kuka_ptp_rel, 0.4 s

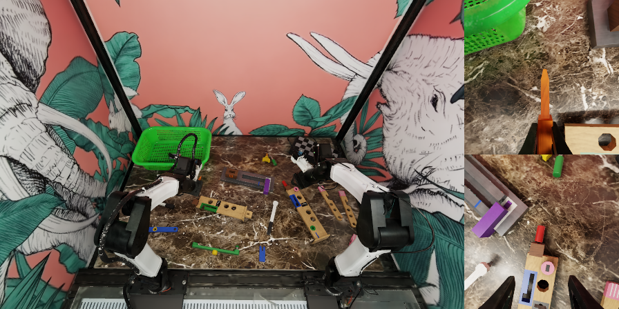R joints 3 96 66 -38 -16 -23, 380 -243 107, 35 28 -89, 49 -87 -7, 55. L joints -12 93 52 -21 1 5, 364 216 68, 45 -14 -88, -31 -95 -1, 13. Camera -122 54 879, 64 0 -77, 1 -100 1

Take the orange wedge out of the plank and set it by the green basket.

R: PTP_REL {A1 -6.44, A2 -8.19, A3 -7.34, A4 2.79, A5 -12.20, A6 -7.26}
R: GRIP(55.9)
L: PTP_REL {A1 6.91, A2 -0.87, A3 -5.06, A4 4.36, A5 4.37, A6 7.37}
L: GRIP(0.0)
